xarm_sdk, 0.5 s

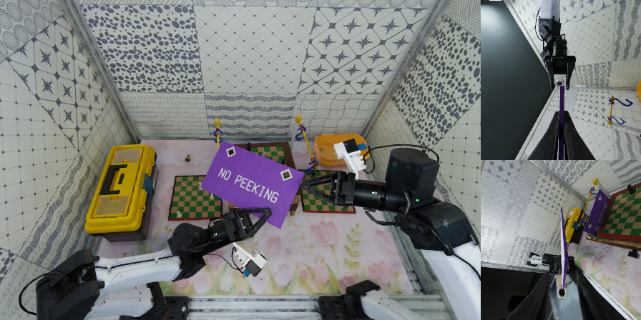R 190 -112 429, 33 91 -25, 38 -37 -85, 37. L 153 -16 368, 23 -86 45, 38 -35 -86, 5. Camera -99 49 879, 63 -1 -78, 0 -100 1
right.set_servo_cartesian([190.1, -112.3, 429.3, -106.6, -27.9, -12.0])
right.set_gripper_position(377)
left.set_servo_cartesian([153.0, -15.7, 368.1, -62.0, 14.2, -157.4])
left.set_gripper_position(49)

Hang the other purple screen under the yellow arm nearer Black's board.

right.set_servo_cartesian([187.9, -112.8, 431.8, -106.2, -28.5, -12.2])
right.set_gripper_position(383)
left.set_servo_cartesian([151.0, -14.6, 374.5, -60.7, 14.7, -156.6])
left.set_gripper_position(0)
